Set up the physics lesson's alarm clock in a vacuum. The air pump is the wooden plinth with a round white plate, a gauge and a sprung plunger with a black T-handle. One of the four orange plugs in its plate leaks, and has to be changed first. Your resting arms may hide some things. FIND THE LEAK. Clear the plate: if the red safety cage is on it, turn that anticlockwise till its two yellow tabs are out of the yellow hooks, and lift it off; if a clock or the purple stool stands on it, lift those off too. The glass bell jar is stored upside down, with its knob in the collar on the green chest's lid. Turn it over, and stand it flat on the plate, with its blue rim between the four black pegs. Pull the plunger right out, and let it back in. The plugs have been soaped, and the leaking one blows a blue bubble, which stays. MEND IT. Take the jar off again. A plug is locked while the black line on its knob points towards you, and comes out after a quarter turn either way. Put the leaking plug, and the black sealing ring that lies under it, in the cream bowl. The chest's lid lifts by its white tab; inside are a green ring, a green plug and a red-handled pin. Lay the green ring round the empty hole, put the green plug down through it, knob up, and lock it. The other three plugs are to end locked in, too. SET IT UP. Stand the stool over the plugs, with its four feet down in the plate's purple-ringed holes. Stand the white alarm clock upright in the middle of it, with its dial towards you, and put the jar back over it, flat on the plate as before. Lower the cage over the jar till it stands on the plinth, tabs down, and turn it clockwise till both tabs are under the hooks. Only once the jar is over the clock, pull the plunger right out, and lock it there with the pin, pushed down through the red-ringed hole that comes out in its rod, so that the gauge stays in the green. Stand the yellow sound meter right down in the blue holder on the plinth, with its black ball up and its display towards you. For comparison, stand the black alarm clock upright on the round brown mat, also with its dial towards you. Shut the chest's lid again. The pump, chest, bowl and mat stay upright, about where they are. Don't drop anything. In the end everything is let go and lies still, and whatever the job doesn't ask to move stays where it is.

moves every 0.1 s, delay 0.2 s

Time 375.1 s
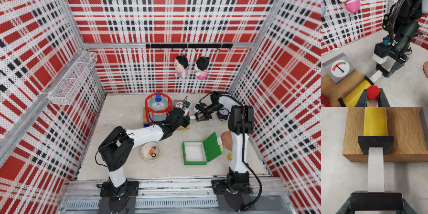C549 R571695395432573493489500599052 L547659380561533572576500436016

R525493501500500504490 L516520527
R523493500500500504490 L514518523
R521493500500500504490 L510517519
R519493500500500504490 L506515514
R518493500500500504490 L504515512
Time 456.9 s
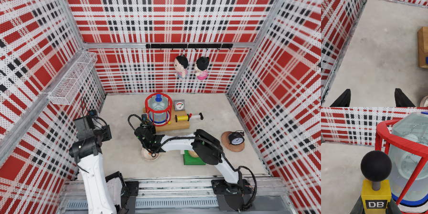C549 R480673376489521597599494512028 L428647342481570569597500526060

R497512507502501505490
R497513507502501505490
R496512506502500506490
R497510505502500506490
R497508505502500505490
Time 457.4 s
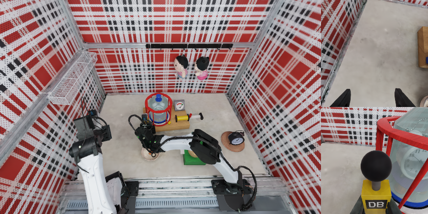C549 R479676378489521597599496512028 L428647342481570569597500526060

R498507504502501504490
R498508503502501504490
R499508503501501504490
R499507503502501504490
R499505502501501504490
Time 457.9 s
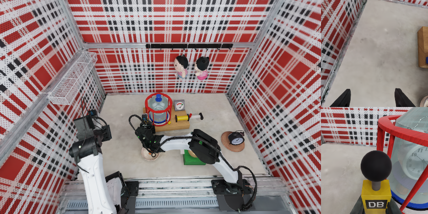C549 R479676378488520597599497513028 L428647342481570569597500526060

R500502502501501503490
hold
hold
hold
hold
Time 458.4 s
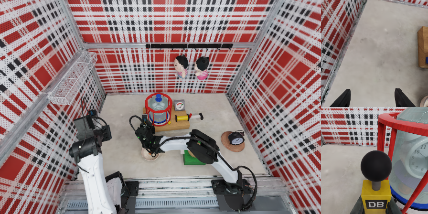C549 R478678379488519597599499512028 L428647342481570569597500526060

R501502499
R501502499
hold
hold
hold
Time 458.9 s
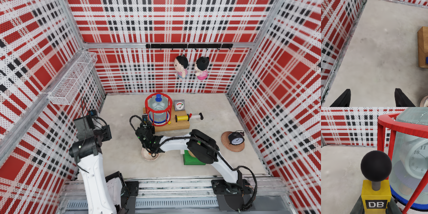C549 R478677379488519598599500512028 L428647342481570569597500526060

hold
R501505499
R501508498499501500490
R501508498
R501509499
R501510500
R501511500
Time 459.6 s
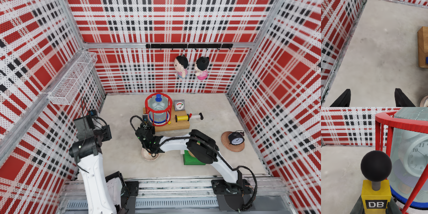C549 R479678379489519598599501511028 L428647342481570569597500526060

R501511499
R500509499
R500506500
R500504500
R500503500
